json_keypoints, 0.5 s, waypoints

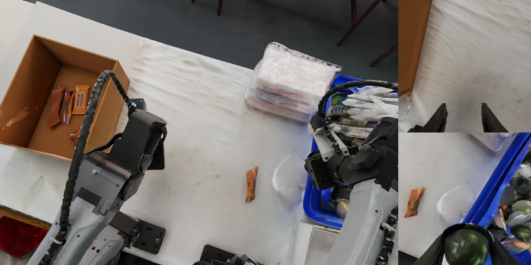R 305 -240 160, 19 5 -98, 59 -81 7, 54. L 215 154 160, 36 13 -92, 36 -93 1, 43. Camera 150 3 775, 21 7 -97, 33 -95 0
{"right": {"points": [282.7, -245.9, 277.9, 283.3, -209.9, 157.6, 326.7, -269.2, 162.6]}, "left": {"points": [171.1, 138.7, 271.1, 225.9, 125.1, 160.6, 203.7, 183.5, 160.1]}}

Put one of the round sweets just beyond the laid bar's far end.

{"right": {"points": [305.6, -154.9, 220.2, 290.2, -125.1, 99.9, 332.6, -179.7, 100.8]}, "left": {"points": [167.7, 328.1, 314.9, 212.4, 291.3, 203.4, 211.3, 366.3, 203.4]}}
